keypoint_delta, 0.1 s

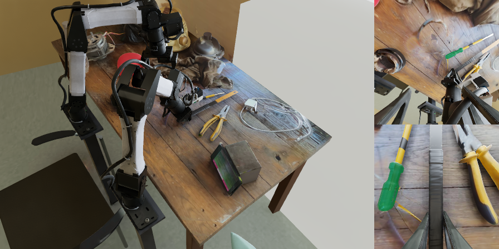R 0 870 814, 39 88 27, 57 0 -82, 23. L -100 698 904, 8 100 2, 99 -8 -9, 91. Camera 891, 0 75 66, 100 0 0

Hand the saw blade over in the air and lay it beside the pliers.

R498505501493499517515499482 L500500500504500500495500501
